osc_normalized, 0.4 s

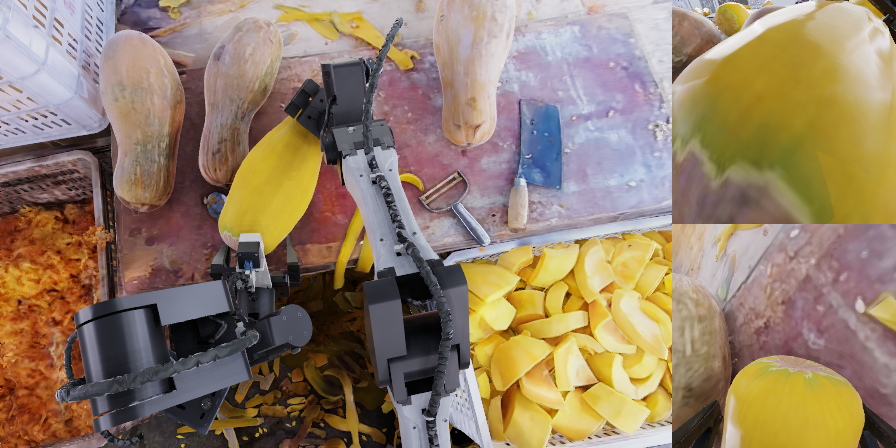R 494 179 371, 39 52 -76, -2 -82 -57, 93. L 256 177 351, 85 45 -26, 45 -89 -5, 93. Camera 154 -5 1078, 24 10 -96, 42 -91 1

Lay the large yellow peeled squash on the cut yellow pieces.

[0.002, 0.001, 0.004, 0.000, 0.000, 0.000, -1.00, 0.000, 0.000, 0.000, 0.001, -0.002, 0.003, -1.00]
